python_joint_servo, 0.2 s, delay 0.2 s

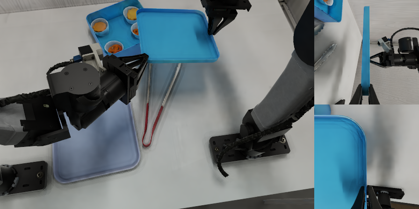R joints 8 97 86 -86 -9 8, 269 -245 163, -14 14 -98, -2 -99 -14, 8. L joints -74 83 33 38 -27 -96, 187 -63 187, 68 -71 -20, 14 -14 98, 12. Camera -100 -52 597, 40 -6 -92, -14 -99 0
right.servo_j([0.143, 1.698, 1.504, -1.499, -0.162, 0.144])
right.gripper.move(0.008)
left.servo_j([-1.294, 1.454, 0.573, 0.656, -0.474, -1.682])
left.gripper.move(0.012)

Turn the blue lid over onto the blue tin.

right.servo_j([0.142, 1.700, 1.511, -1.512, -0.163, 0.143])
right.gripper.move(0.025)
left.servo_j([-1.300, 1.457, 0.576, 0.658, -0.474, -1.686])
left.gripper.move(0.000)
